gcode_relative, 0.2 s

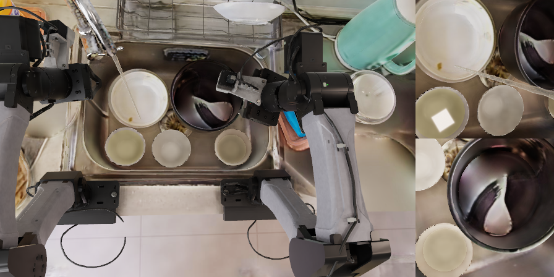R 202 -163 395, 22 35 -91, 96 -26 13, 56. L 230 176 393, 33 -36 -87, 0 -93 38, 40. Camera -5 5 1049, 18 -12 -98, -2 -99 12

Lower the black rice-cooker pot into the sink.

M2
